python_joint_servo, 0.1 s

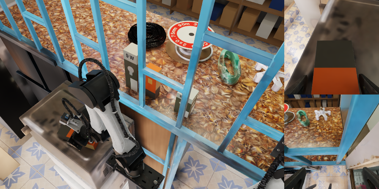R joints -42 39 65 -67 -33 -26, 188 -218 325, 83 -2 -55, -2 -100 0, 94. L joints 82 111 14 54 -17 -16, -5 487 -26, -19 73 -66, 96 27 1, 87. Camera -231 -22 828, 52 36 -78, 57 -82 0
right.servo_j([-0.741, 0.685, 1.133, -1.174, -0.582, -0.450])
right.gripper.move(0.094)
left.servo_j([1.427, 1.944, 0.243, 0.936, -0.300, -0.288])
left.gripper.move(0.087)

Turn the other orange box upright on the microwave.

left.servo_j([1.432, 1.982, 0.264, 0.986, -0.303, -0.272])
left.gripper.move(0.088)
